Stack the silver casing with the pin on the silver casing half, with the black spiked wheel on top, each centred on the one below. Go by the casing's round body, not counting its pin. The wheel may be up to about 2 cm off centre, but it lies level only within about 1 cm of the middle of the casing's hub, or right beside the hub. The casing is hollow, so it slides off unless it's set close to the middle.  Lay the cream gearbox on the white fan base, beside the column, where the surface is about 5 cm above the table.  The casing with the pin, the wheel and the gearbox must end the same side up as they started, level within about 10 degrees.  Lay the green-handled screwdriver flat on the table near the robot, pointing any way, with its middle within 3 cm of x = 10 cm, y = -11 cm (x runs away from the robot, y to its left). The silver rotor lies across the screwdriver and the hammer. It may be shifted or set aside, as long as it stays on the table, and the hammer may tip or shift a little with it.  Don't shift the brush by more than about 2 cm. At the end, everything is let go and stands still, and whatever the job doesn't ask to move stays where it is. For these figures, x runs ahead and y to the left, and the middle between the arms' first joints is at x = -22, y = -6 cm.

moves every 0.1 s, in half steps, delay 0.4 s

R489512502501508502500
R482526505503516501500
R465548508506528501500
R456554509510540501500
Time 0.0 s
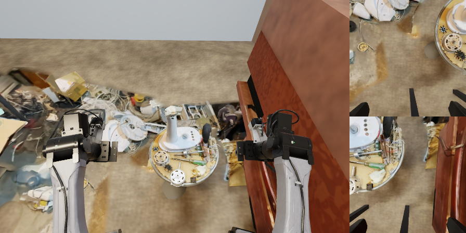C549 R574649335497590544600503500092 L437647333501589546600498502092

R472532511514540500500
R476530518519548500500
R476536522521554499500
R475534516516546499500
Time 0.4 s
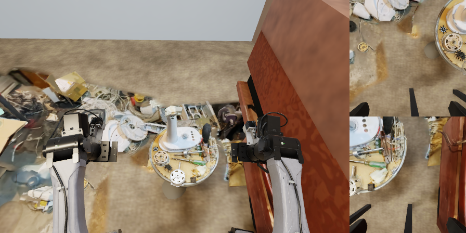C549 R569656335498591541600504496092 L437647333501589546600498502092

R476536518517550501500
R476538522520556501500
R478536517517548501500
R478542517517550501500
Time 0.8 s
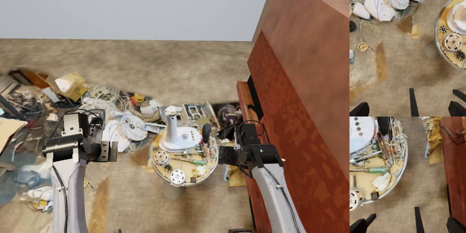C549 R561666336507590543598503479092 L437647333501589546600498502092

R475550521516554499500
R478546517513546498500
R476552518513550498500
R476552518516554499500
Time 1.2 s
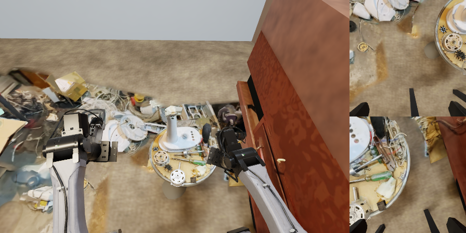C549 R556671338513588546593505463092 L437647333501589546600498502092

R480546513513546498500
R479554511512548497500
R477554512515552497500
R482546509512544497500
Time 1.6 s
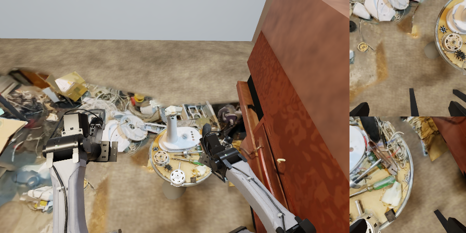C549 R549680340522586546584507447092 L437647333501589546600498502092

R482552512512544497474
R487546516515544497474
R488540515514538496486
R491534520512526497500
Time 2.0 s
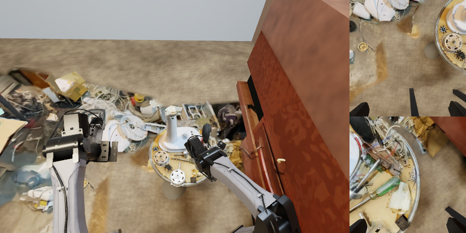C549 R542691342531585542571508430092 L437647333501589546600498502092

R495520522514516496500
R496518524511510495500
R497518521507506493500
R500518514505506492500
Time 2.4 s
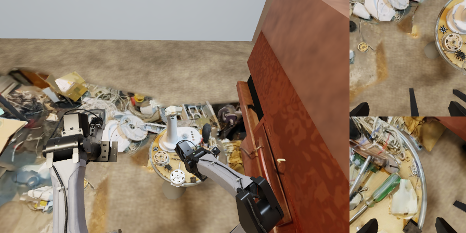C549 R539700343537585538560510421067 L437647333501589546600498502092

R502510511505504492500
R504506509505504492500
R505506508505504492500
R507510507503504491500
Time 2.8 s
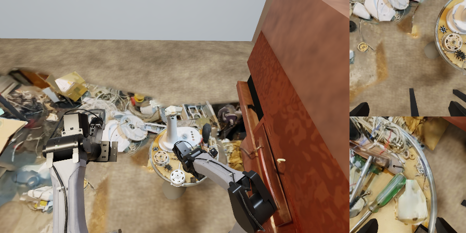C549 R537704346538584539556513418067 L437647333501589546600498502092

R507512507503502491500
R509510506502502489500
R511508502501502490500
R513506498500502488500
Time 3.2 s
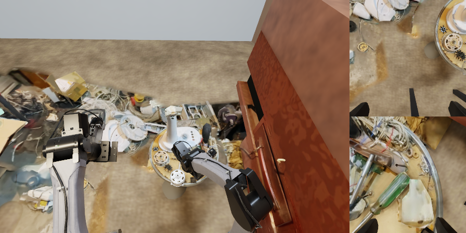C549 R536706348537584540556515418067 L437647333501589546600498502092

R514502496500502488500
R514502496500502488500
R516502495500502488500
R516502495500502488500
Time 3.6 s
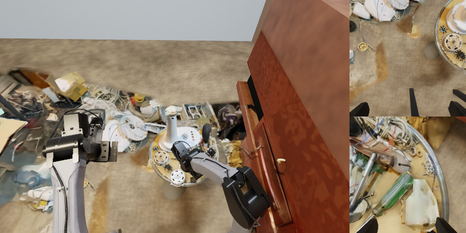C549 R535707349537583541556516418067 L437647333501589546600498502092

R516502495500502488500
R516502495500502488500
R516502495500502488500
R517502494498502489500
R517502494498502489500
R516502492497502488500
R516502492497502488500
R517502494498502489500
R517502494498502489500
R516502492498502489500
R516502492498502489500
R516502492497502488500
R517502494497502488500
R516502492498502489500
R516502492498502489500
R516502492497502488500
R517502494498502489500
R516502492498502489500
R516502492497502488500
R516502492497502488500
R517502494498502489500
R516502492498502489500
R516502492498502489500
R516502492497502488500
R517502494498502489500
R516502492498502489500
R516502492498502489500
R516502492498502489500
R516502492497502488500
R516502492497502488500
R516502492498502489500
R515502493498502489500
R515502493498502489500
R515502493498502489500
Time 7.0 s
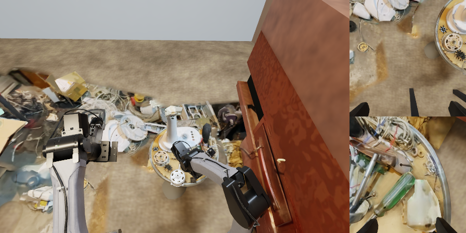C549 R535707350537583542555517418067 L437647333501589546600498502092

R513502491498502489500
R513502491496502491500
R513502491496502491500
R513502491496502491500
R513502491496502491500
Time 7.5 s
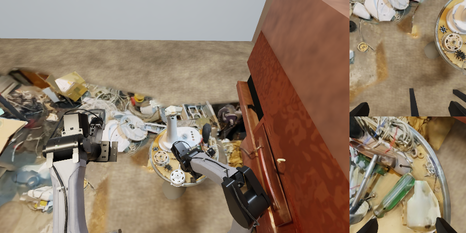C549 R535707350537583542556516418067 L437647333501589546600498502092

R513502491496502491500
R513502491496502491500
R511502491497502492500
R509500492498502494500
R506500494
R504500495
R503500493
R503500493
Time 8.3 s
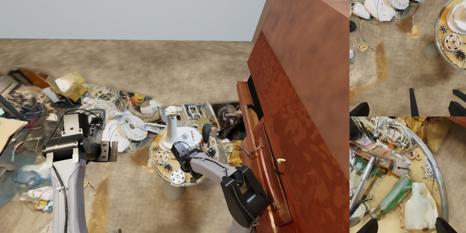C549 R536708350540582541555515418067 L437647333501589546600498502092

R503512491494498494500
R504524488491496494500
R507544481486496490500
R507556478482494488500
R509560477481496486500
R510554479484496487500
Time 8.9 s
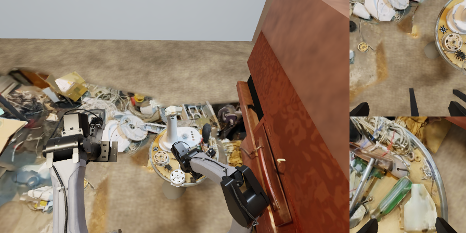C549 R537708349541582541555514418067 L437647333501589546600498502092

R506540484489496490500
R506528487490496492500
R503518491494496494500
R503512493495496496500
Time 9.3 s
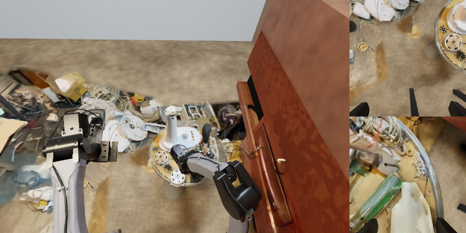C549 R538716347545582535556504417067 L437647333501589546600498502092

R501506494498496497474
R501504494499496498474
R501504494499496498486
R501506494497496499493
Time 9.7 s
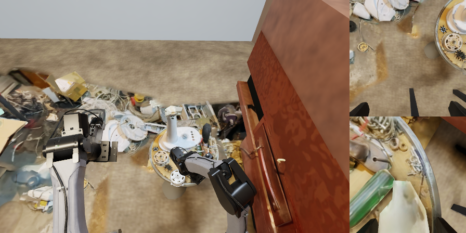C549 R539719346548582531556499417067 L437647333501589546600498502092

R501504494497496499493
R501506494499496498493
R499488496499492498490
R499470496499490498490
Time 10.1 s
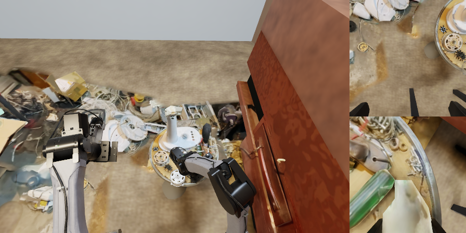C549 R539719346548582531556499417049 L437647333501589546600498502092

R499428498499480498490
R498386501500472500490
R493366514501468502490
R489370526501468502490
R491406530499460498490
R495438522495452496490
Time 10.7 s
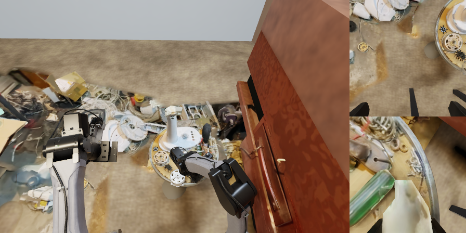C549 R539715346547582533560498420049 L437647333501589546600498502092

R499454524495444496490
R491456534498440501490
R483464544501436504490
R476468551502434506490
